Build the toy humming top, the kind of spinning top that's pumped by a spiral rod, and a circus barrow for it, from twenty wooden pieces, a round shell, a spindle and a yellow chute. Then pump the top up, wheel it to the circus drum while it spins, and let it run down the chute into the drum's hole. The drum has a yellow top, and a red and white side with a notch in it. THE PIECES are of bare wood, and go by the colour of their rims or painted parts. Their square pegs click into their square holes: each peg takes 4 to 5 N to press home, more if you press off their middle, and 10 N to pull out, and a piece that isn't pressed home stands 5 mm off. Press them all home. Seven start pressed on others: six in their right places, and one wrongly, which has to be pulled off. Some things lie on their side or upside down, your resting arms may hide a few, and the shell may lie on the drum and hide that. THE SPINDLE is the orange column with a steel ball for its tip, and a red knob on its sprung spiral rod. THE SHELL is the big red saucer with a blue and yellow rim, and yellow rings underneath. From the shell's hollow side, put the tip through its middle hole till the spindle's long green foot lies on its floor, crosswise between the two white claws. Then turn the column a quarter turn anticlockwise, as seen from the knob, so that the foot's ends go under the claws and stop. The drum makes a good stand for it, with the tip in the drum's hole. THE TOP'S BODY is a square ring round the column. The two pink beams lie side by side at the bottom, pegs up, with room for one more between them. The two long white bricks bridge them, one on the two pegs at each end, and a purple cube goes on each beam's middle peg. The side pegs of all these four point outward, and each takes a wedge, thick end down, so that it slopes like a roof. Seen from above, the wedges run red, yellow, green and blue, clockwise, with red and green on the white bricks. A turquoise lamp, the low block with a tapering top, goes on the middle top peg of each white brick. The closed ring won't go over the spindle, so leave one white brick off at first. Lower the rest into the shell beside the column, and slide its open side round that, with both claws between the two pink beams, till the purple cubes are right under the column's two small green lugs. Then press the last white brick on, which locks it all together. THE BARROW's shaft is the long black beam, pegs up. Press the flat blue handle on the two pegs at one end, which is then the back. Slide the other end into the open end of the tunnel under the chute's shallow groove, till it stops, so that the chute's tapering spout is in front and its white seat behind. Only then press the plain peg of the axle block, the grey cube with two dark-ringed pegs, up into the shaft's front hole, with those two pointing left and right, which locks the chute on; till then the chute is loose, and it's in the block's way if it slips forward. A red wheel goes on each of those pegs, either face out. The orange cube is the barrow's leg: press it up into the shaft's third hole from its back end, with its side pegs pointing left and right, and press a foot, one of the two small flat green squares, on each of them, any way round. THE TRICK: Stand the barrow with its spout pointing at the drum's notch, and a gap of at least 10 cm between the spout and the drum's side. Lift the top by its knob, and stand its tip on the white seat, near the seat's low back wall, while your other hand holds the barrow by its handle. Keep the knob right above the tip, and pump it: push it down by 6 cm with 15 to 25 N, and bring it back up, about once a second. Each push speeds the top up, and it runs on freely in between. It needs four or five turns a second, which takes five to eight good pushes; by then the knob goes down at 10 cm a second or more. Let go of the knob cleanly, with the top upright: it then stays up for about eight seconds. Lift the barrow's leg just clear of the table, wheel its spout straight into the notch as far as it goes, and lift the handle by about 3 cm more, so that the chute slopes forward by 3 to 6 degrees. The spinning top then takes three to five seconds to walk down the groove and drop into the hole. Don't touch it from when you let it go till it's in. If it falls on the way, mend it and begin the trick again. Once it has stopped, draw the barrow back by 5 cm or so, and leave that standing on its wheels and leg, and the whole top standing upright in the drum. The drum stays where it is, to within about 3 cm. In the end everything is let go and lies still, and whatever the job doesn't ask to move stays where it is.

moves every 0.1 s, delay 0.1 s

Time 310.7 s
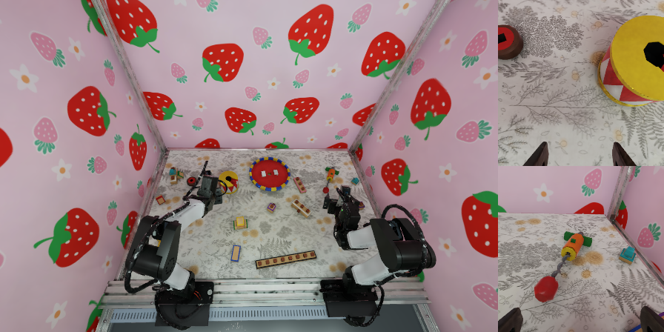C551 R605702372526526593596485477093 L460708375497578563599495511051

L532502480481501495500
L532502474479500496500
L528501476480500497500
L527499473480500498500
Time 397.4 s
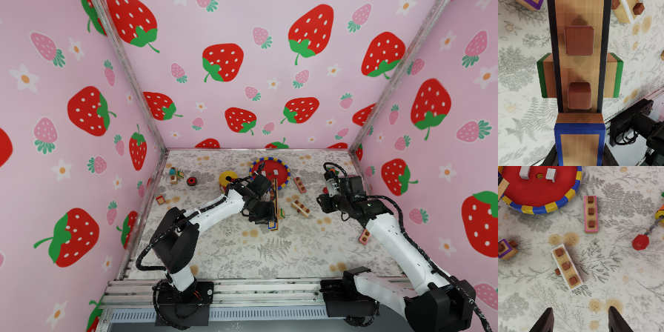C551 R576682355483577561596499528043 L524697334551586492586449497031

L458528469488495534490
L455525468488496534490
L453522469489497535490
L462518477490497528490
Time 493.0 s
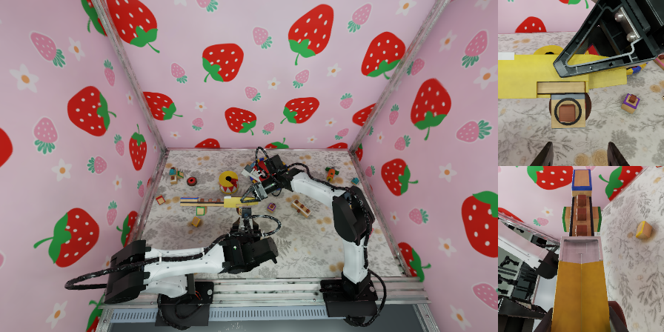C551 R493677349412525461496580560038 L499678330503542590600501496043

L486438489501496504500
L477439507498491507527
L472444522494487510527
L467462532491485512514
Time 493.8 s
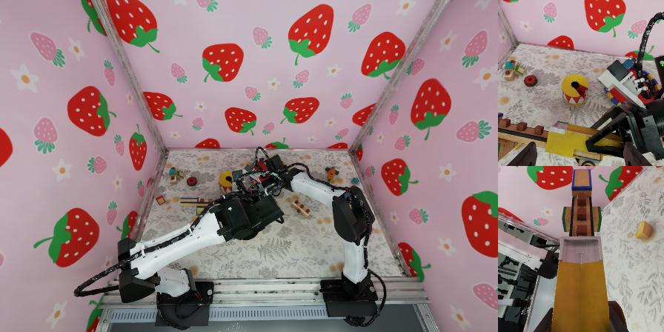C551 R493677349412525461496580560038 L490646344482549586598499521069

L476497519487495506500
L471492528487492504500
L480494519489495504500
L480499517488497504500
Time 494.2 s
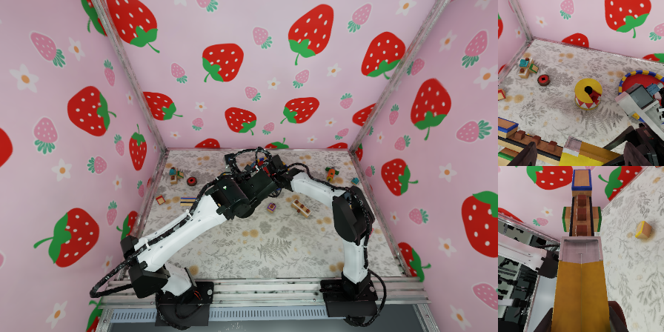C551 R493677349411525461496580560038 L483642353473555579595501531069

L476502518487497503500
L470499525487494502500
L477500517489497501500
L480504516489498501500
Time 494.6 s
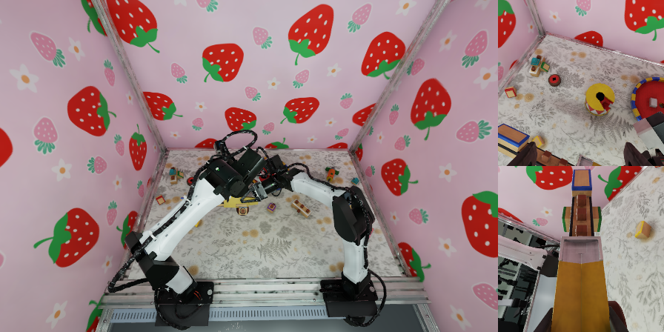C551 R493677349411525461496580560038 L475640361467561572592502540069

L477509518487498500500
L471508525487496499500
L479508518489498499500
L482512516488500499500
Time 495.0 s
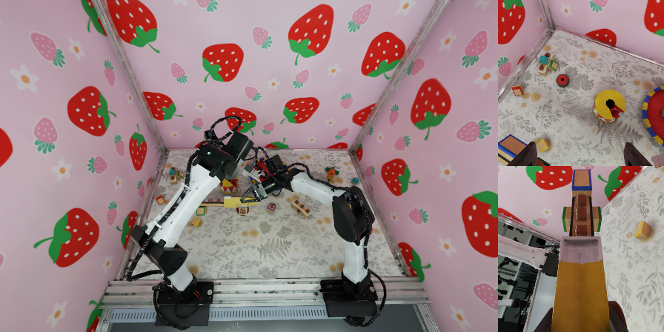C551 R493677349411525461496580560038 L466642369463567565588504547069

L481515517488500498500
L476517524487498496500
L481515517489499497500
L485519515489501497500
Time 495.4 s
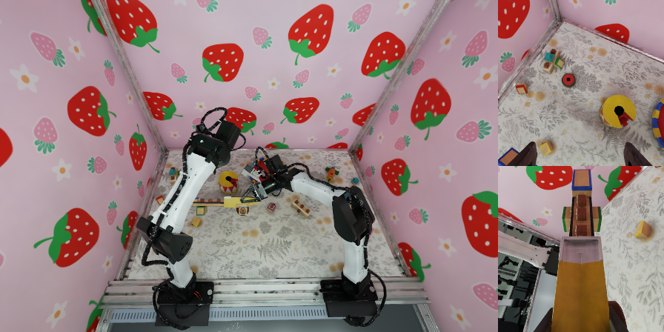C551 R493677349411525461496580560038 L459645377462573557586505551069

L485523514488501496500
L481526520488500494500
L483520516490500495500
L486524514490501495500
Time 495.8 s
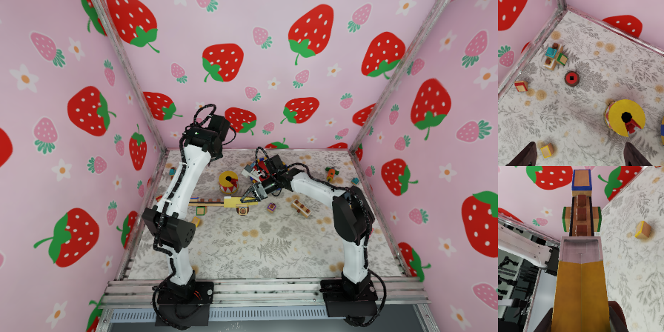C551 R493677349411525461496580560038 L452652384463579549584506554069

L489526513490502494500
L486530517489501493500
L488525514491501494500
L488527513492501494500
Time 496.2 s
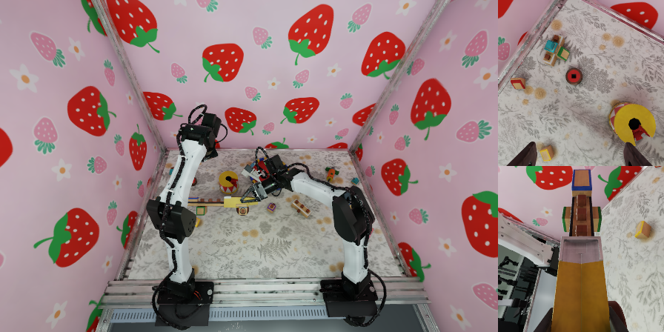C551 R493677349411525461496580560038 L447661390466585541583507556069

L489528512492502493500
L486533516491501492500
L489528514493501493500
L490529514494501493500
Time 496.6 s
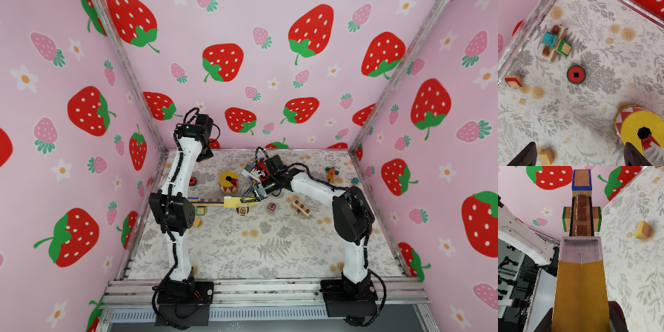C551 R493677349411525461496580560038 L442670394469589533582507557069

L490528512495502492500
L485533515494501491500
L487529512494501493500
L488533511494501492500
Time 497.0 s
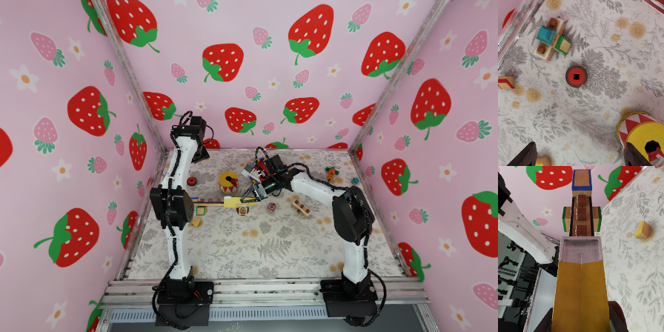C551 R493677349411525461496580560038 L438677396473592528581505558069

L490531511496501492500
L487533513497501491500
L489530509496501493500
L492538506496501494500
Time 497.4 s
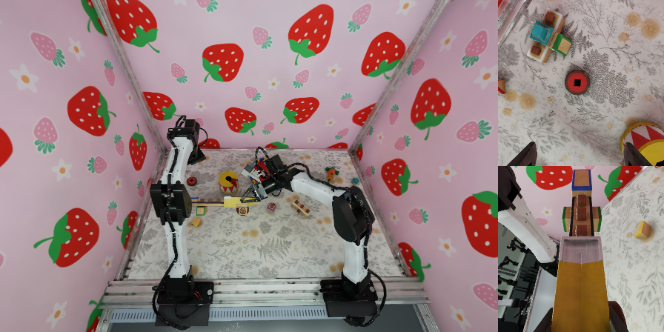C551 R493677349411525461496580560038 L432687401479595524580503561069

L496542504496502494500
L496547504496502494500
L496533505499502495500
L496532506500502496500
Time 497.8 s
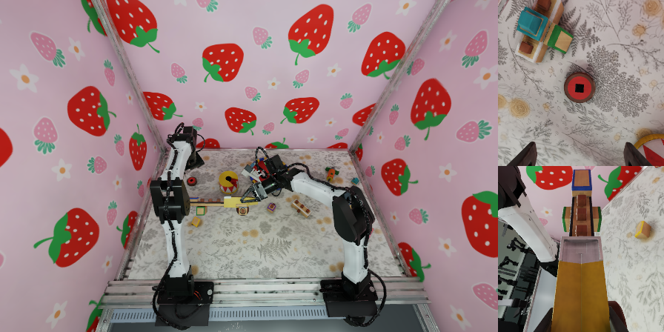C551 R493677349411525461496580560038 L430697401482596520579502561069

L499531504500502497500
L500532504500502497500
L500529503500502498500
L499525503500502498500
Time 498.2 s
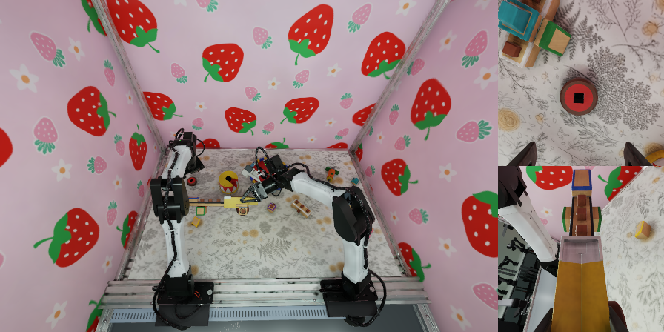C551 R493677349411525461496580560038 L429706402483596521579501561069

L499519502499502498500
L498517501499502498500
L498517500498502498500
L498518498498502498500
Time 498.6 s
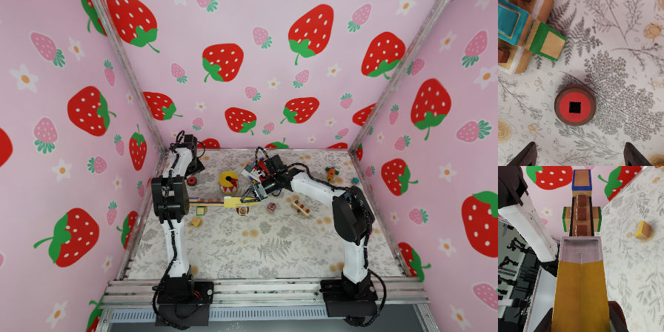C551 R493677349411525461496580560038 L429709404483596522580500561069

L499519498497502498500
L499520497497502498500
L499519497497502497500
L499516496497501497500
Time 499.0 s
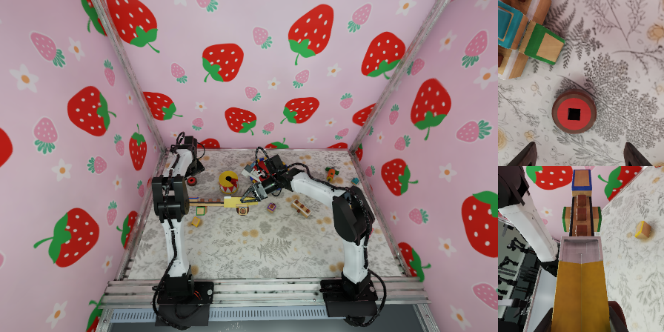C551 R493677349411525461496580560038 L429712404483596522580500560069

L499513496497501498500
L500511496497502498500
L501510495497502498500
L501510495497502498500
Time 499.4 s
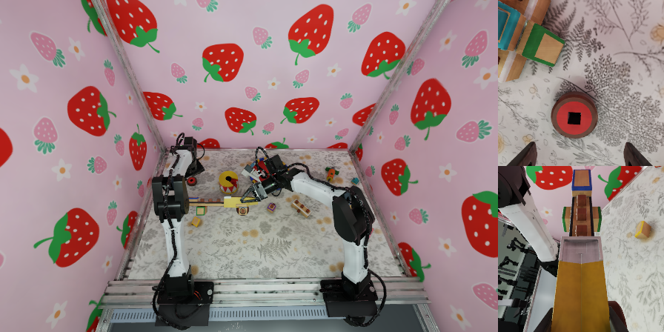C551 R493677349411525461496580560038 L428713404483596523580500560069

L501510495497502498500
L501509495497501498500
L500506496
L500503498
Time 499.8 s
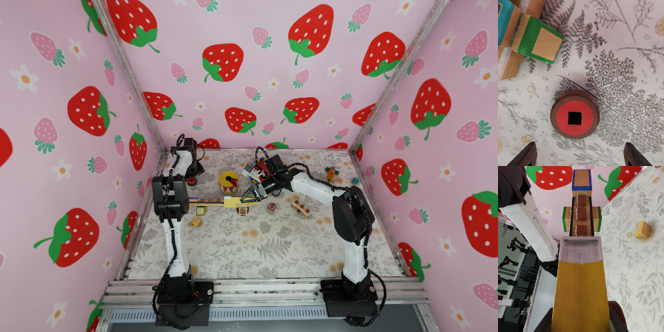C551 R493677349411525461496580560038 L428715404484597521580500560069

hold
hold
hold
L496507500500502500500
L493513502501504500500
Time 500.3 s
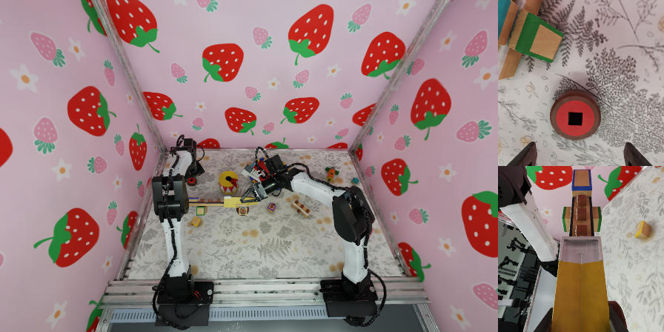C551 R493677349411525461496580560038 L428716403485597520581500559069

L493514502501504500500
L494513505502503501500
L497510508503502501500
L499509509503502501500
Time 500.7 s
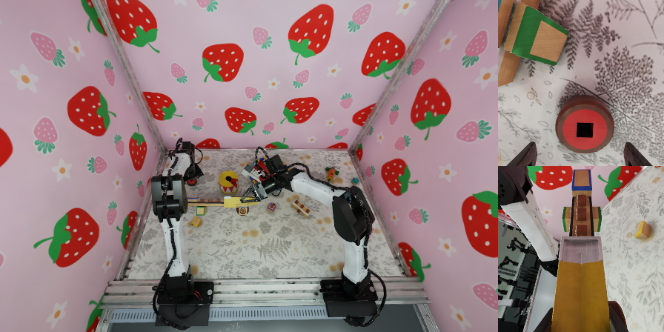C551 R493677349411525461496580560038 L426721403486597520582500557069

L499509508
L498507506
L498507505
L498507505
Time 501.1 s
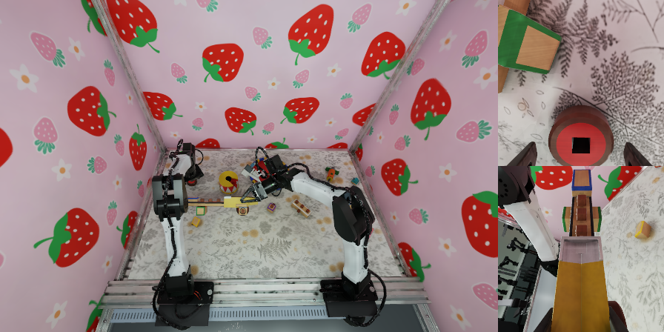C551 R493677349411525461496580560038 L426723404486597521583500556069

L498507505
L498506504
L499503503
L499501503
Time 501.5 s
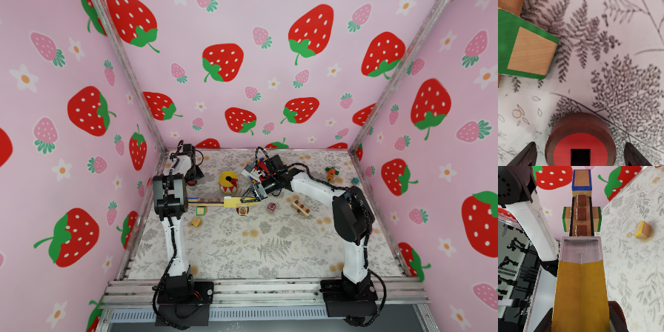C551 R493677349411525461496580560038 L426725405486597521583500556070

L499500503
L499500502
L499500502
hold
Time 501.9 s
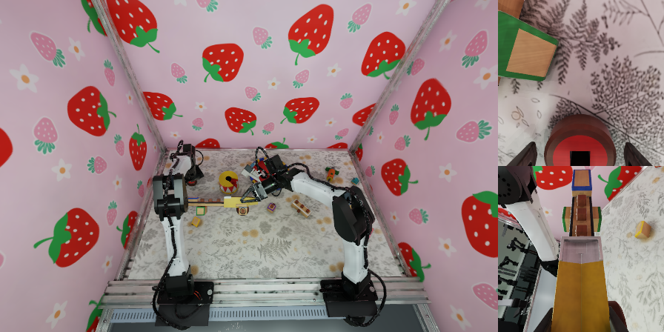C551 R493677349411525461496580560038 L426725405486597521583500556070

L500499502
hold
hold
hold
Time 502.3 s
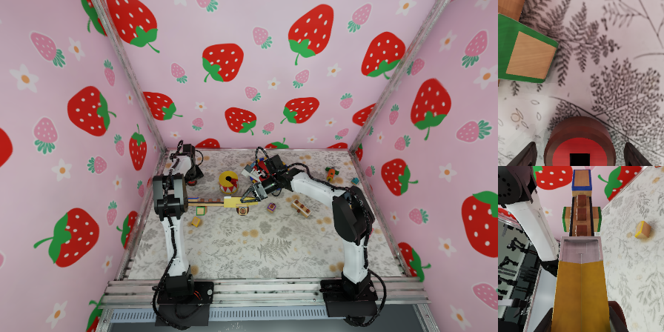C551 R493677349411525461496580560038 L426725405485596522583500556070

L500499500500500500460
L500499500500500500460
L500499500500500500460
L500499500500500500460
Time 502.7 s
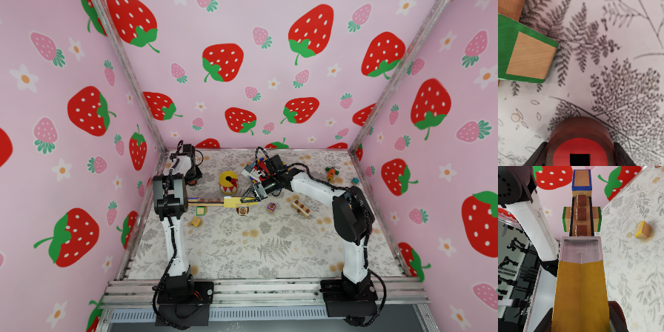C551 R493677349411525461496580560038 L426725405485596522583500556051

L500499500500500500460
hold
R513504506504503500490
R525508512507505499490
R537512515510507499490 L500495500
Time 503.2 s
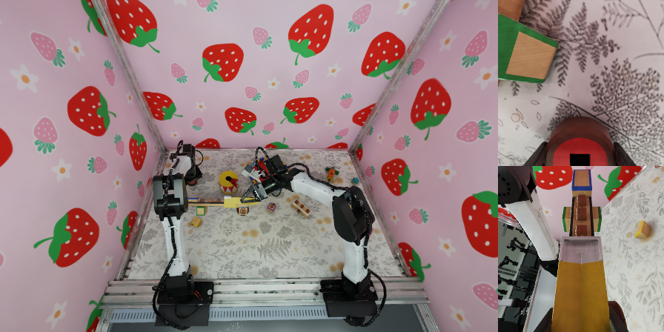C551 R495679350411526462497579561038 L426725405485596522583500556051

R544510517513508498490 L500491500
R546509514515508498490 L500486500
R532505507512504499490 L500486500
R532507502512503498490 L500477502
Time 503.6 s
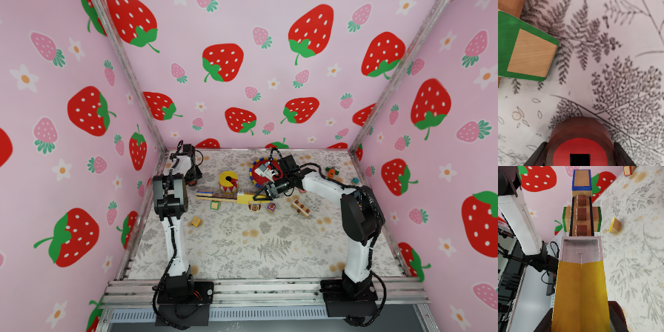C551 R508682356409531474505573569038 L426725405486597521583500556051

R535511500512503497490 L500470502
R542514498512504496490 L500463503
R535510499509504497490 L500467501
R535510497510504496490 L504463498
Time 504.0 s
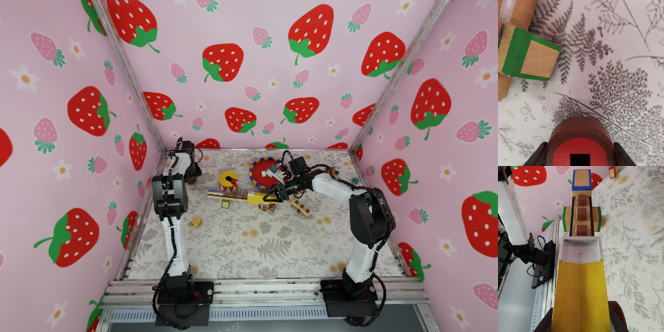C551 R519685357408535482510565575038 L425719406485597522583500556051

R536512493510503496490 L508456496500501501490
R541515489510503495490 L512447497501502501490
R533512491508502495490 L511452498502502502490
R532511487508502495490 L523458493502504503490
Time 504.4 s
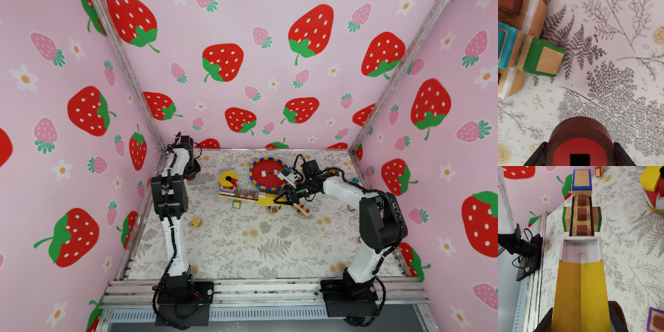C551 R529688356409539488515558580038 L426712406486597521583500555051

R531511480508501494490 L533462488501505505490
R535513473507502494490 L541458488502506506490
R528510479505501495490 L532461490503504506490
R516505479503500496490 L529463488504503506490
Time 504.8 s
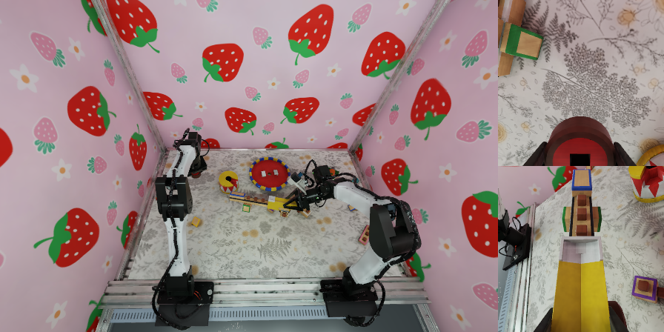C551 R540690351410544496520549585038 L438705404485597521588503547051

R504500476501499497490 L528464486504503507490
R501497469 L531463483504504508490
R499497475 L525467486504503507490
R497497479497500499490 L528467484504503507490
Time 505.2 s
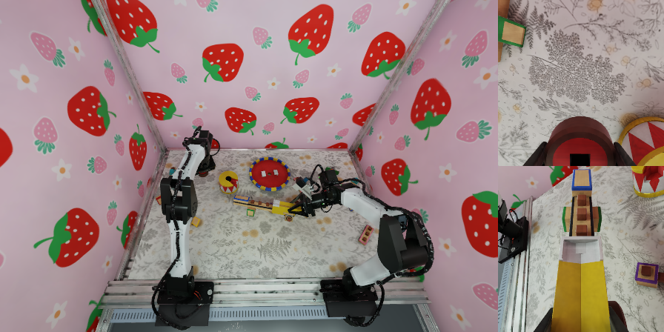C551 R541688345411546498520544588038 L448700402482595524591507541051

R497500482496500499490 L527468481504503507490
R497500479495500498490 L530467478504503508490
R497500484496500499490 L523469481504502506490
R499502489496501499490 L524468480506503506490
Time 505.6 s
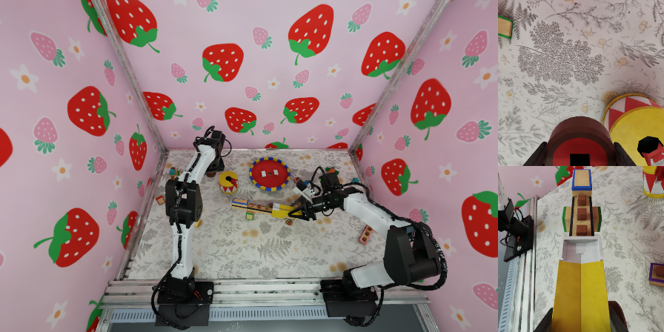C551 R540686341411546498520543588038 L459695398479594527593511535051

R500506493495501499490 L523469478506503507490
R500507495495501498490 L527467475506504508490
R500506496496500499490 L522469482507503506490
R500506496497500499490 L522469479507503506490
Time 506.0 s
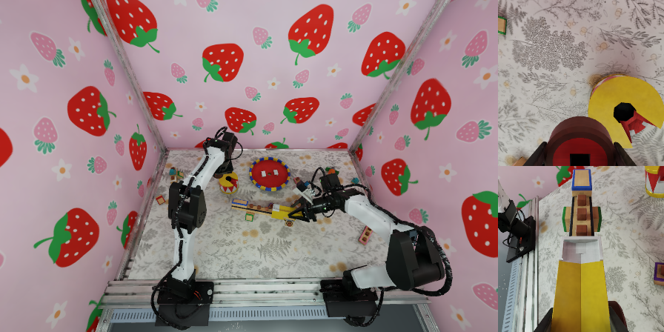C551 R540686340411546498521545587038 L469690393477592531595514529051

R500505496497500499490 L520470475507503506490
R500505497 L523468472507504507490
R500503498 L518470477507503506490
R500502499 L519470476508503506490
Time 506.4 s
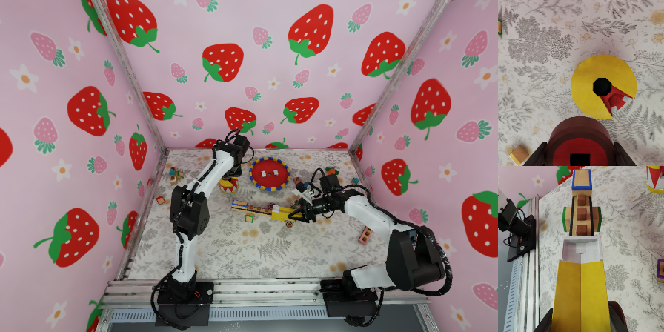C551 R540687339411546497521546586038 L478686386476590536596517522051

R500502499 L518472474508503507490
L521471470509504507490
L516473476509503506490
L516473474510504505490
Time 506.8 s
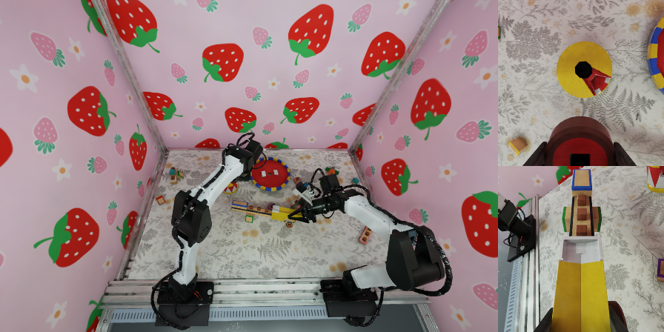C551 R540687339411546497521546586038 L487682379475587542597521515051

L515473474511504505490
L519471471512505506490
L517472478512504504490
L517473477513505503490
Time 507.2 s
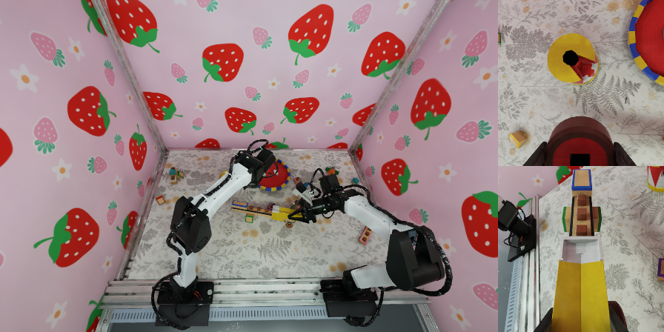C551 R540687339412547497521546586038 L496678371475583550597524508051

L515476475513505503490
L519474472515506503490
L517474479514504501490
L518475480516504500490
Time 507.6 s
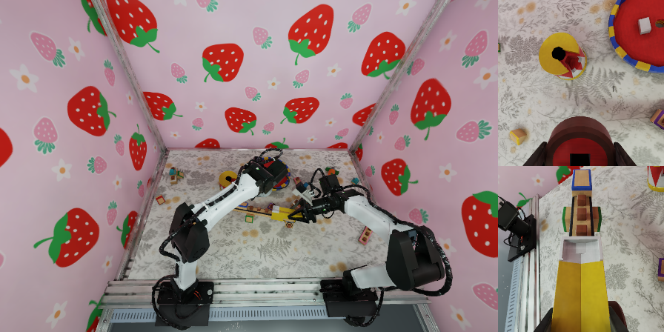C551 R540687339412547497521546586038 L503675362477579557596528499051

L517476478517505500490
L520476473518506500490
L517476479516505498490
L517476480517504497490
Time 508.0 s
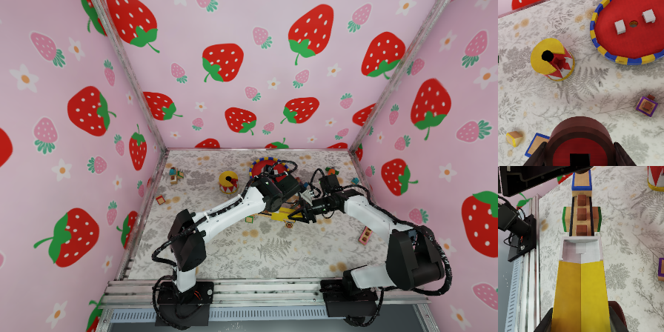C551 R540687339412547497521547586038 L510674355481573565595530493051

L517478479518505496490
L520478473520506496490
L525478468521508494490
L525477469521507492490
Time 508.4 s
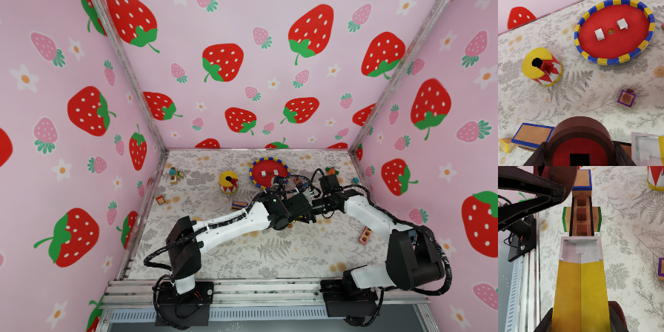C551 R540687339412547497521547586038 L519673344490565576594532486051

L522478471521506491490
L520479470521506490490
L518480468521506489490
L518480467520506488490
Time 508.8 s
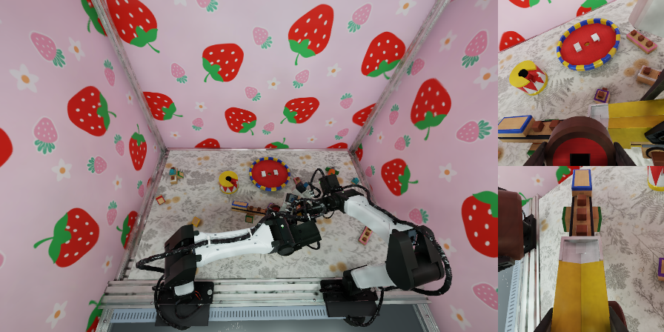C551 R540687339412547497521547586038 L527674332502554584592531478051

L516479466520506486490
L513480464519506485490
L511481463519506484490
L508484462518505483490
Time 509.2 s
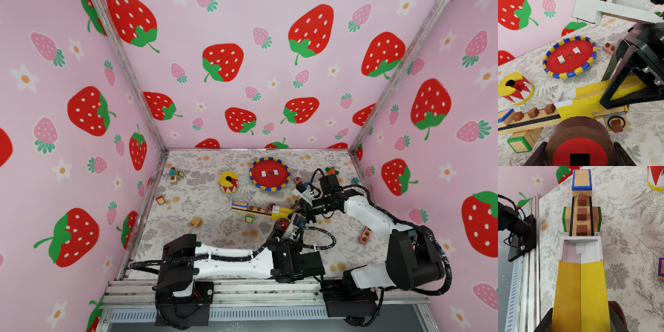C551 R540687339412547497521547586038 L533675319516542590591529471051

L506487463517505482490
L503491462516505481490
L500486476512502483490
L500495491509499485490
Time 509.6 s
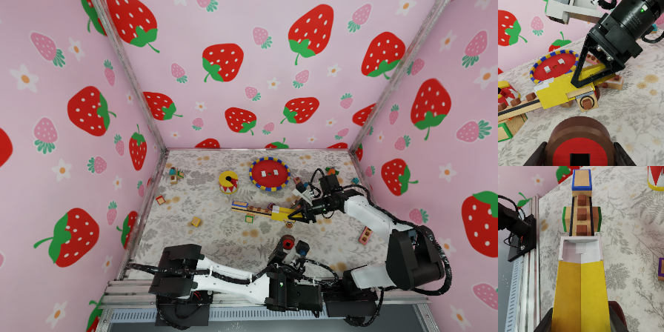C551 R540687339412547497521547586038 L535678307527531591590526464051

L501505504506498486490
L498508507505497490490
L501508515504497492490
L506504521504497492490
